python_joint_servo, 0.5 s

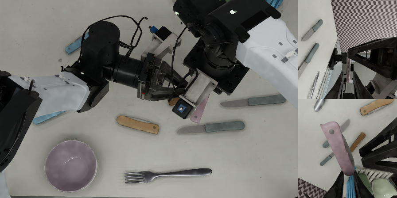R joints 35 102 93 -79 2 -108, 274 -114 155, 5 0 -100, 58 82 2, 20. L joints -34 114 54 48 73 -78, 259 -66 146, -29 -95 -5, -2 -5 100, 20. Camera -2 -3 853, 32 1 -95, 1 -100 -1
right.servo_j([0.610, 1.779, 1.628, -1.381, 0.036, -1.882])
right.gripper.move(0.020)
left.servo_j([-0.592, 1.995, 0.935, 0.846, 1.268, -1.362])
left.gripper.move(0.020)

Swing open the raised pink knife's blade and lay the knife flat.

right.servo_j([0.604, 1.753, 1.624, -1.397, 0.033, -1.892])
right.gripper.move(0.000)
left.servo_j([-0.600, 2.017, 0.943, 0.921, 1.264, -1.389])
